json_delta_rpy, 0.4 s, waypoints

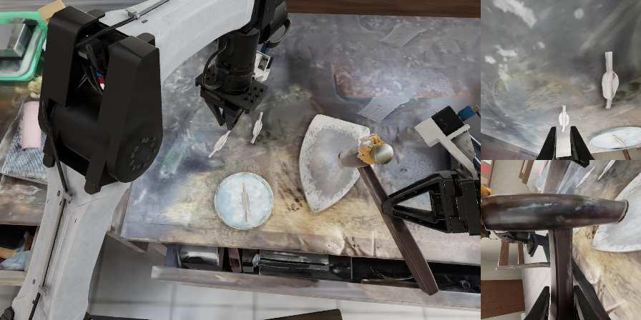R 205 -177 117, -2 91 -42, 47 -36 -81, 25. L 370 63 37, -23 15 -96, -50 -87 -2, 16. Camera 56 -3 570, 41 6 -91, 7 -100 -4

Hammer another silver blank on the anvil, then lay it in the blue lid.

{"right": {"position": {"x": -0.1, "y": 0.0, "z": -0.1}, "grip": 0.00}, "left": {"position": {"x": -3.7, "y": 1.0, "z": -25.4}, "rotation": {"roll": 0.8, "pitch": 2.3, "yaw": 0.5}}}
